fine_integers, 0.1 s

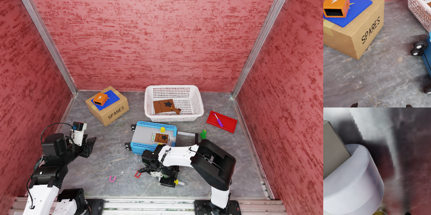R 124 -113 15, -7 -30 -95, 96 -26 1, 48. L 247 273 203, 84 -23 -49, -26 -97 0, 39. Camera -135 -45 882, 64 -1 -77, 1 -100 1
12407,-11312,1475,23257,17756,-3597,4807,24685,27337,20266,25819,-3455,15097,3909

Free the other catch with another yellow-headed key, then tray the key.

12379,-11390,1283,23280,17761,-3628,1206,24684,27336,20273,25818,-3456,15100,3858
